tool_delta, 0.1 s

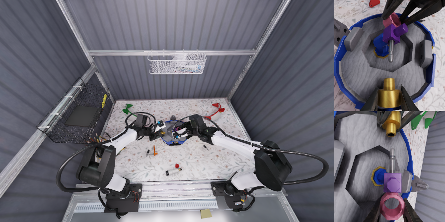R 83 669 396, -57 65 50, -24 -71 66, 31. L -40 688 371, 78 60 20, 27 -2 -96, 28. Camera 792, -1 77 64, 100 1 0

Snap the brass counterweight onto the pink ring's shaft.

R500500500500500500487 L505500504498505502487
